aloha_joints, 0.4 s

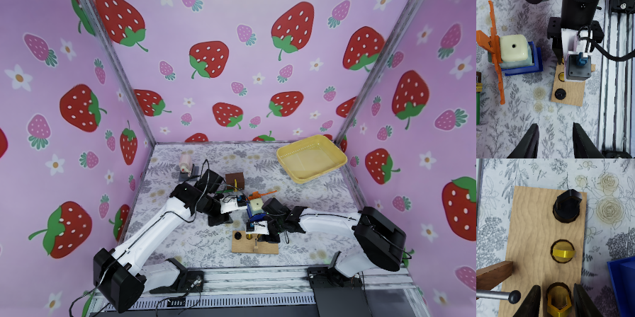R joints 51 87 41 -20 -18 -37, 159 -27 43, 0 51 -86, 100 2 1, 33. L joints -36 71 65 -63 23 45, 180 99 200, 4 -52 -85, -100 -9 0, 33. Camera -128 76 911, 64 -2 -77, -3 -100 0
[-0.620, 1.234, 1.142, -1.102, 0.397, 0.793, 0.37, 0.885, 1.525, 0.718, -0.349, -0.320, -0.640, 0.37]

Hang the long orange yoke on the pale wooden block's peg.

[-0.558, 1.076, 1.041, -1.193, 0.413, 0.851, 0.37, 0.853, 1.336, 0.795, -0.526, -0.292, -0.584, 0.49]
